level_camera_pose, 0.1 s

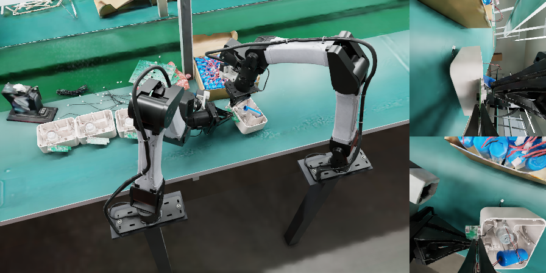R 97 913 775, -26 97 0, 83 22 51, 2. L 84 939 744, 90 25 37, 27 -96 -1, 2. Camera 1004, 0 82 57, 100 0 0
R524728444474597500583522551002 L521735436590525537527404499002

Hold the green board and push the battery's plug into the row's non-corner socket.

R524728444474597500583522551000 L520734437588526540528404500000
